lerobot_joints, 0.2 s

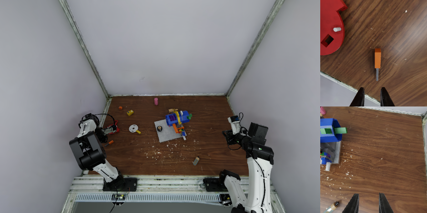R joints -22 44 54 -55 -23 -21, 229 -322 239, 73 13 -67, 17 -99 -1, 29. L joints 31 97 67 -58 2 82, 263 457 68, 4 -1 -100, -79 -61 -2, 24. Camera -130 49 910, 64 2 -77, 0 -100 -2
{"right_j1.pos": -21.7, "right_j2.pos": 43.6, "right_j3.pos": 53.6, "right_j4.pos": -55.4, "right_j5.pos": -22.8, "right_j6.pos": -21.2, "right_grip.pos": 31, "left_j1.pos": 31.1, "left_j2.pos": 97.3, "left_j3.pos": 66.9, "left_j4.pos": -58.2, "left_j5.pos": 1.7, "left_j6.pos": 82.3, "left_grip.pos": 26}

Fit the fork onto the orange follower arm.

{"right_j1.pos": -21.7, "right_j2.pos": 43.6, "right_j3.pos": 53.6, "right_j4.pos": -55.4, "right_j5.pos": -22.8, "right_j6.pos": -21.2, "right_grip.pos": 30, "left_j1.pos": 31.4, "left_j2.pos": 96.6, "left_j3.pos": 66.2, "left_j4.pos": -59.5, "left_j5.pos": 1.4, "left_j6.pos": 82.1, "left_grip.pos": 26}
